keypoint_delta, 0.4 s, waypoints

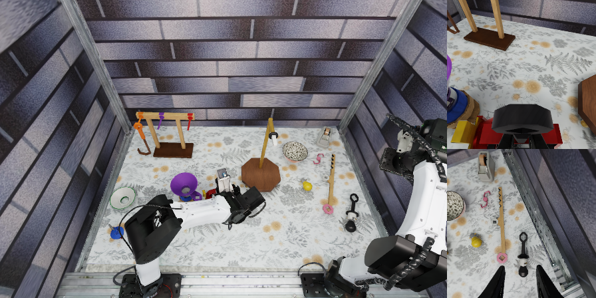R 525 593 411, 22 84 49, 92 0 -40, 35. L -14 771 436, -31 47 82, 94 2 34, 16. Camera 893, 0 78 63, 100 0 0

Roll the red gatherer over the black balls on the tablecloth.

R500500500496500502504500498 L502495501486495498515496508
